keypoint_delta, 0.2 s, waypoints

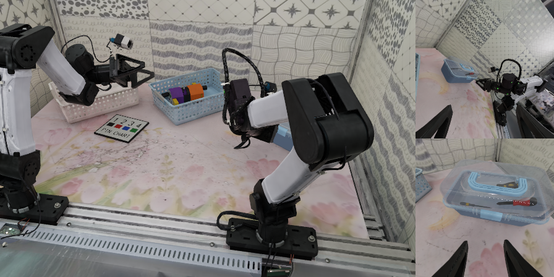R 167 512 760, 49 53 70, 82 -1 -57, 50. L -184 397 885, 99 -13 -7, -13 -67 -73, 85. Camera 638, 0 59 81, 100 0 0

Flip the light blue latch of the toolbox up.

done
